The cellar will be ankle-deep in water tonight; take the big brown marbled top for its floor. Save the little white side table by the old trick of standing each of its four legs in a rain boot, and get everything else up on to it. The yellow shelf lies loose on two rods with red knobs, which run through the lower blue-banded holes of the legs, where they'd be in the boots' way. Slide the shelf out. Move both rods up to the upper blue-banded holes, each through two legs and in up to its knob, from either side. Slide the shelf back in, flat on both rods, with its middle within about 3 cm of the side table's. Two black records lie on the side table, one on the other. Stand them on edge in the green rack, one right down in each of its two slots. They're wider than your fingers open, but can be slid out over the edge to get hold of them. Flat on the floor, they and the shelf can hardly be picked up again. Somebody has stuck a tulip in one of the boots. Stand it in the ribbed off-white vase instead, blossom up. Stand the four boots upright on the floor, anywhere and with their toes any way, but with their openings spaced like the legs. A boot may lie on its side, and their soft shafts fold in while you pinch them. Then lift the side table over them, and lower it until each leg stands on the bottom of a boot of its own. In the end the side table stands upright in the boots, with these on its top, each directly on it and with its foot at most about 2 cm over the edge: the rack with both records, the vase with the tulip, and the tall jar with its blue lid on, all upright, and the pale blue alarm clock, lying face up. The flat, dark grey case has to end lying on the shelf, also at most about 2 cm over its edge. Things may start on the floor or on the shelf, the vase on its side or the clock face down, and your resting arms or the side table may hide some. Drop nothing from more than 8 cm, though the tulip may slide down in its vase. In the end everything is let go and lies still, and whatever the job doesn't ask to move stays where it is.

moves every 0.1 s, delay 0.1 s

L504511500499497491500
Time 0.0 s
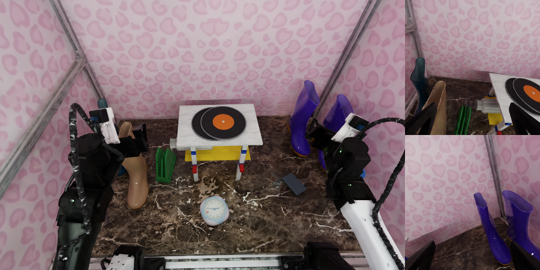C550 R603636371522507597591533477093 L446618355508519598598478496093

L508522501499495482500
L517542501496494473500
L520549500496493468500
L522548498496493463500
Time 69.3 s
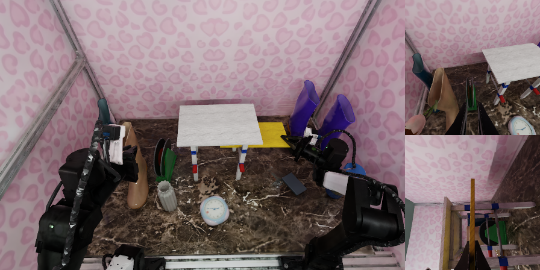C550 R579668386427503569499600495005 L451622340518534592598500481015

R538478495505495498495
R538484496504495499495
R539491497502495499495
R540494499501495499495
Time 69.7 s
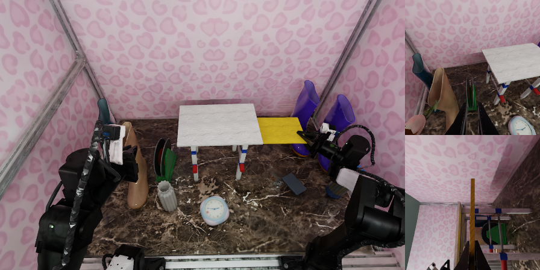C550 R593663386428501569500600499005 L451622340518534592598500481015

R542492500502499499495
R543492501502502499495
R543492500500505500495
R542490500499505501495
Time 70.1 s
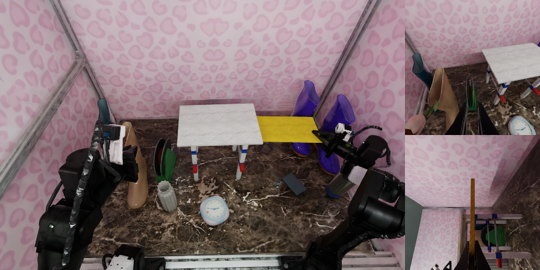C550 R609663387431501572500600499005 L451622340518534592598500481015

R529474499498503502495
R517462499497500502495
R502451499498498502495
R493442497501498500495
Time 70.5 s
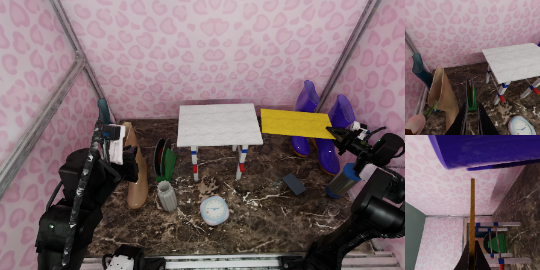C550 R619658388437501577498600496005 L451622340518534592598500481015

R471448495504498497495
R453459496504497497495
R437477497502496498495
R432490497501496499495
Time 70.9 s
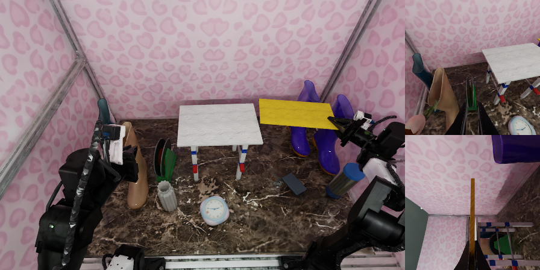C550 R612644388436500577500600500005 L451622340518534592598500481015

R435498497
R438498498501500500495
R438495499502500499495
R438492499503500499495
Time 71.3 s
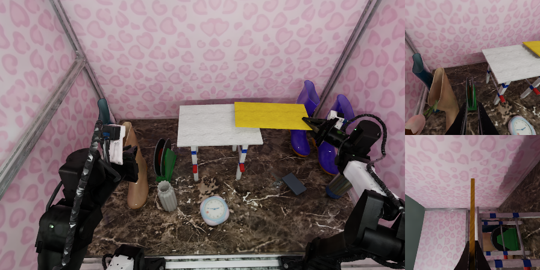C550 R589646388432502573499600497005 L451622340518534592598500481015

R439490498504499499495
R439490496504499499495
R448490494504498499495
R455489492504497499495
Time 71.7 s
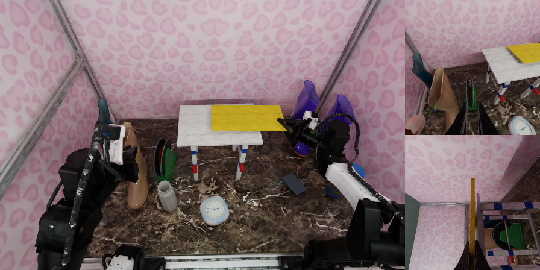C550 R567647387428502570500600496005 L451622340518534592598500481015

R476488494504498500495
R489488495505499500495
R498487496505500500495
R499487495505500500495
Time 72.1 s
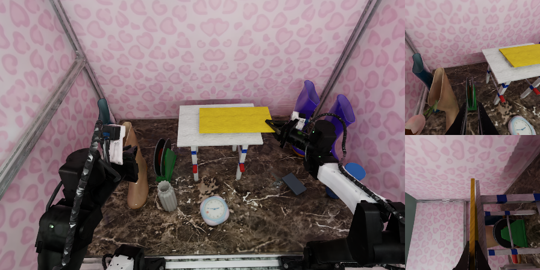C550 R558647387427503568500600495005 L451622340518534592598500481015

R498486495505499500495
R498486494505498500495
R498486494505498500495
R497488495505498500495
